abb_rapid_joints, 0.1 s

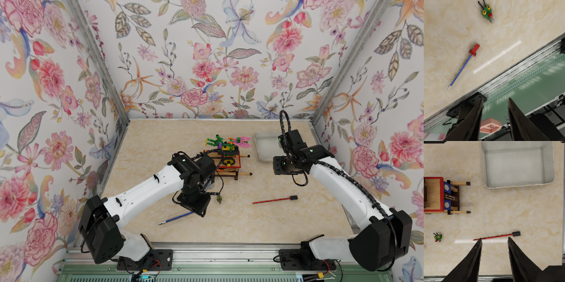R joints 20 77 69 -58 8 18, 300 -225 179, 42 0 -91, -1 -100 0, 40. L joints -46 83 72 -80 15 -15, 130 104 154, -19 -16 -97, -50 -84 24, 39. Camera -137 60 876, 64 -1 -77, 0 -100 1
T_ROB_R: MoveAbsJ [19.7,77.3,69.2,-58.1,8.4,18.0], vmax, fine, tool0;
T_ROB_R: g_MoveTo 39.9;
T_ROB_L: MoveAbsJ [-46.4,83.0,71.6,-79.5,14.9,-15.1], vmax, fine, tool0;
T_ROB_L: g_MoveTo 39.5;

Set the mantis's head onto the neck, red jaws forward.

T_ROB_R: MoveAbsJ [19.8,77.3,69.0,-58.1,8.4,17.9], vmax, fine, tool0;
T_ROB_R: g_MoveTo 40.2;
T_ROB_L: MoveAbsJ [-52.9,79.8,68.8,-76.9,4.3,-36.6], vmax, fine, tool0;
T_ROB_L: g_MoveTo 40.3;
